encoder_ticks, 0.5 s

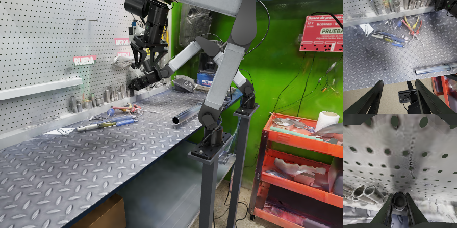R joints 27 135 94 17 17 6, 600 13 90, 91 12 -39, 14 -99 2, 28. L joints 20 73 88 -84 12 27, 247 282 267, 41 -7 -91, -17 -99 0, 65. Camera -231 826 352, 53 -77 -36, -83 -56 0
2350,3581,3113,2247,2243,2121,28,2277,2878,3053,1092,2182,2360,65

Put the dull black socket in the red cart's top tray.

2357,3372,2873,2275,2258,2154,16,2277,2878,3053,1092,2182,2360,65
